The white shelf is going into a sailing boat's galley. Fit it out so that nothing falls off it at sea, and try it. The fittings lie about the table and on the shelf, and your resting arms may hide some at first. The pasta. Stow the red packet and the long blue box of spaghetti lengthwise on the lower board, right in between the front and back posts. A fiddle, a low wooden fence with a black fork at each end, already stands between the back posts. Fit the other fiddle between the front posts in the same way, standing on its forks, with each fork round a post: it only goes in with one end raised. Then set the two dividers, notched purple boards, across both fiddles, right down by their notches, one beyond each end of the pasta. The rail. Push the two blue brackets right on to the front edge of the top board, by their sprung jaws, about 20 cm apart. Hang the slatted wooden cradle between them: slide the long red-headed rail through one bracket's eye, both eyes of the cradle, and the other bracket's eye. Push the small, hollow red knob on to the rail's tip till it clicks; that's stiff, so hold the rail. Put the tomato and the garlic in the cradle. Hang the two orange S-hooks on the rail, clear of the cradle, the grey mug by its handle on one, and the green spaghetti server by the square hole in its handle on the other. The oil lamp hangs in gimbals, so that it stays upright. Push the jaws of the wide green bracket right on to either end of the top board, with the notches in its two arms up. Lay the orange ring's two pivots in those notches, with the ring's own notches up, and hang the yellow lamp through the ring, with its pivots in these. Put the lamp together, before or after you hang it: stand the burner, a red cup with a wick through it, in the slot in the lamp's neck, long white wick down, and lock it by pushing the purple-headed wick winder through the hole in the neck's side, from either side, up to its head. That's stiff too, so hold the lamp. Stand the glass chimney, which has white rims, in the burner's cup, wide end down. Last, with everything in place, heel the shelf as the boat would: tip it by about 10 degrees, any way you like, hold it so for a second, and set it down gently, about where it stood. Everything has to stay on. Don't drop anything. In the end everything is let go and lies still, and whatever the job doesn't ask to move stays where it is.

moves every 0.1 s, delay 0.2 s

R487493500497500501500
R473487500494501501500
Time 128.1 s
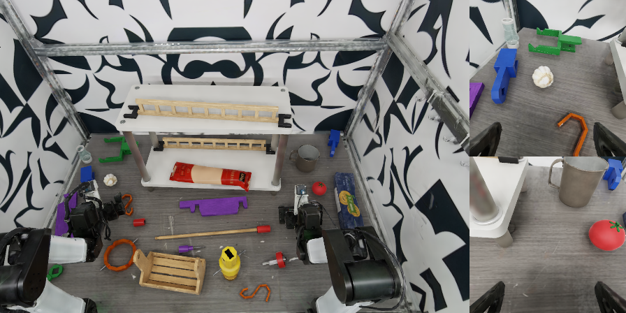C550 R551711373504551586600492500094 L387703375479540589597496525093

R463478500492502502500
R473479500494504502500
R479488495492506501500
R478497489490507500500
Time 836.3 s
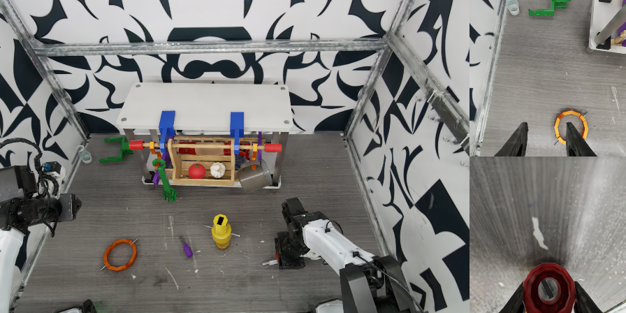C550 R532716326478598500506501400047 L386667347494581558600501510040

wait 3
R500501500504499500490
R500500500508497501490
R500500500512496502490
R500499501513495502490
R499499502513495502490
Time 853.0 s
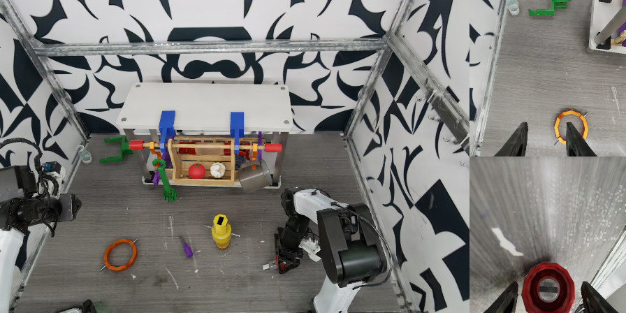C550 R532716323476589460498459409066 L386667347494581558600501510040

hold
R500500500500500500460
R500500500500500500460
R500500500500499500460
R500500500500500500460
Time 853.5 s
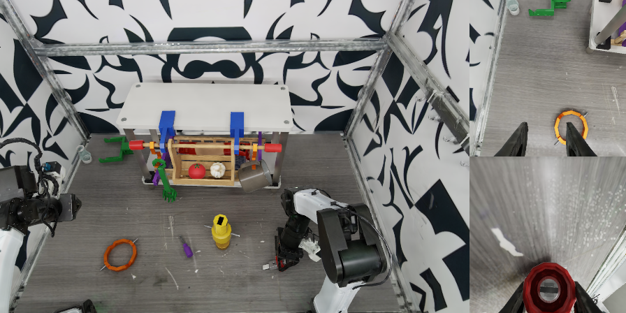C550 R532716323475589460498459409047 L386667347494581558600501510040

R500500500500500500460
R500500500500500500460
hold
hold
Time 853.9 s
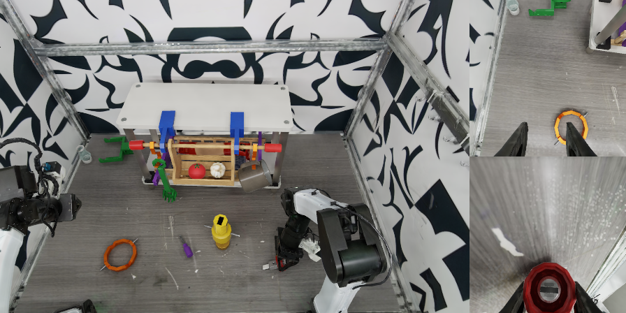C550 R532716323476588460498459409047 L386667347494581558600501510040

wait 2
R501484500
R501467499
R500455499502498500490
R500448498504496501490
R500461494507490501490
R500476492510485502490
R499486492512481502490
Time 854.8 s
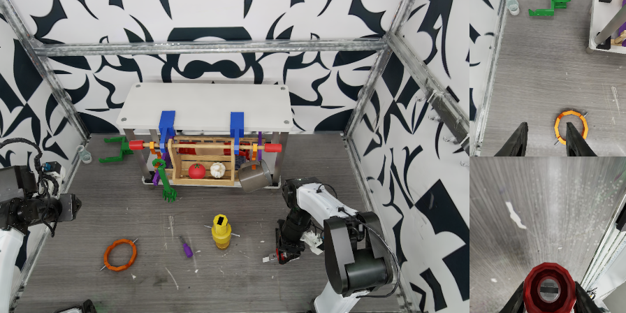C550 R531704326475590466500464407047 L386667347494581558600501510040

R500491495515479503490
R500493498517478503490
R500494502518477503490
R498494506520476503490
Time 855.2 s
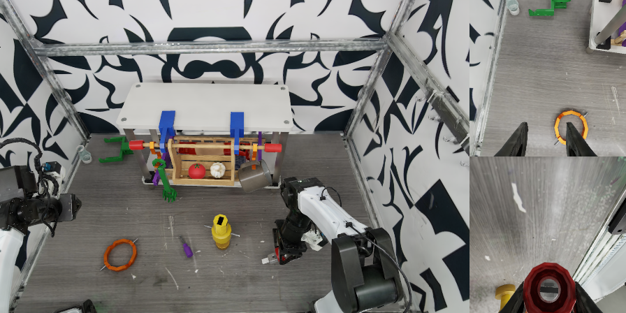C550 R530701323477593471517475405047 L386667347494581558600501510040

R498494508520476503490
R497494508520476503490
R497493509520476503490
R496493509521475503490
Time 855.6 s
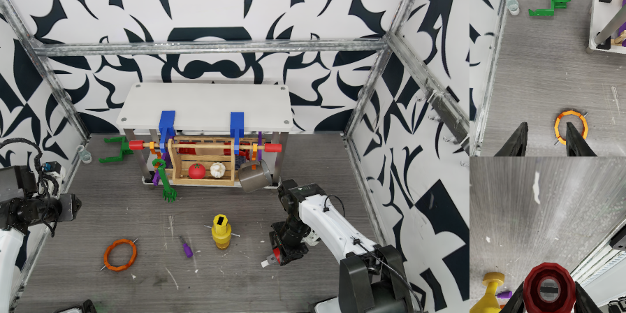C550 R529700323477595481538491408047 L386667347494581558600501510040

R496492510521475504490
R496492510521475504490
R495491512521475504490
R494491512521475503490
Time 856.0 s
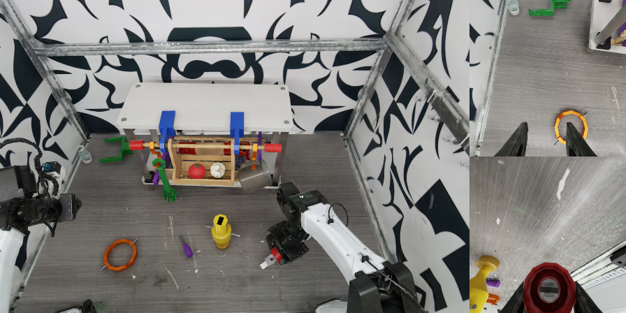C550 R527698323476597490557506418047 L386667347494581558600501510040

R493490512522475504490
R493489512522475504490
R492488513522474504490
R491487514522474504490
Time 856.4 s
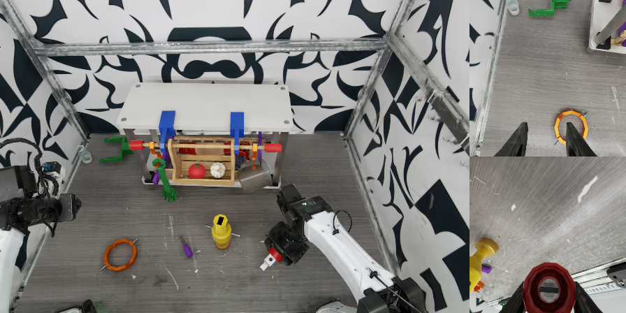C550 R526697323473596498572519434047 L386667347494581558600501510040

R490487515522474504490
R489486514522474504490
R488485514523474505490
R489487513519480505490
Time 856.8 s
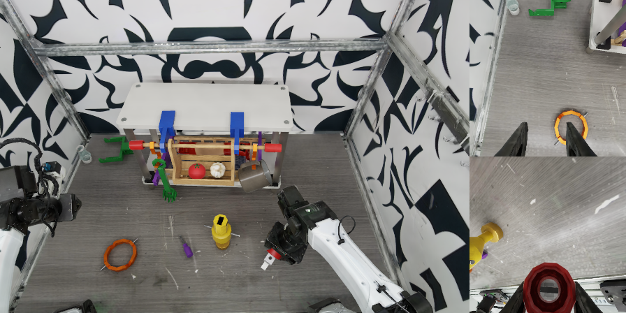C550 R525695324471595506584529455047 L386667347494581558600501510040

R491489512514487504490
R492490512511492503490
R493491511509494503490
R493491511509496503490
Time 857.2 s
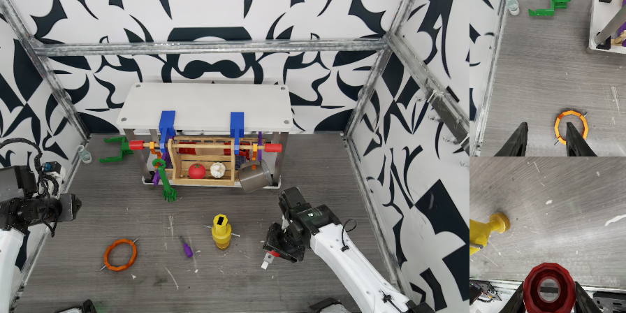C550 R524694325468594510589533469046 L386667347494581558600501510040

R493491511509496503490
R493491511508497503490
R494491511508497503490
R494491511508497503490
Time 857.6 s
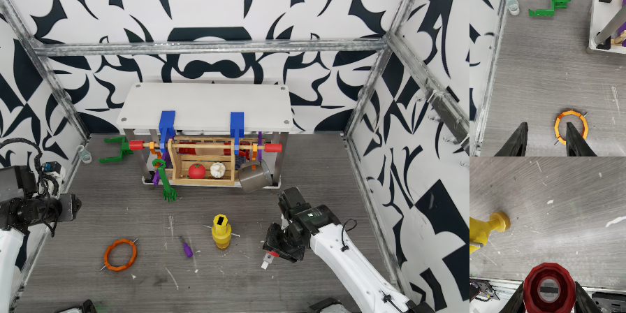C550 R523694325468594509590533471046 L386667347494581558600501510040

R494491511508497503490
R494491511508497503490
R494491511508497503490
R494491511508497503490
R494492510508498503490
R495492508506498503490
R497494505504499502490
R498496503
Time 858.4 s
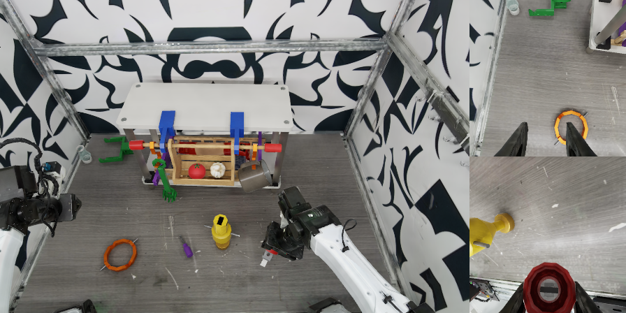C550 R522692327466593513590536474046 L386667347494581558600501510040

R498496503
R498496503
R498496503
R498496503
R498496503
R499496503
R499497503
R499497502
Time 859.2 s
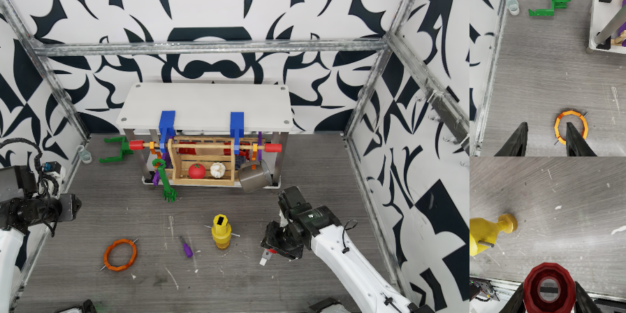C550 R522692327466593514590537475046 L386667347494581558600501510040

R499497502
R499497502
R499497502
R499497502
R499497502
R499497502
R500498501
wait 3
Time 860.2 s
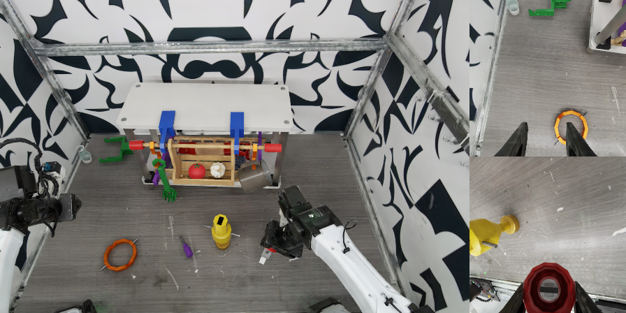C550 R522692328465593515589537475046 L386667347494581558600501510040

hold
R498496501505494501490
R495493503509487502490
R492491504513482503490
R491491505514479503490
R490491505514478502490
